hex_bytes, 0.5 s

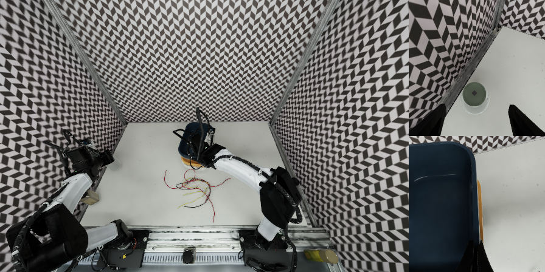R 20 617 427, 12 67 73, 97 6 -22, 3. L -542 629 383, -38 59 71, 88 -1 48, 76. Camera 796, -1 77 63, 100 1 0

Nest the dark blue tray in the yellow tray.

7FF7FF7FC800800800FFF7A37E48478187F87F12FC
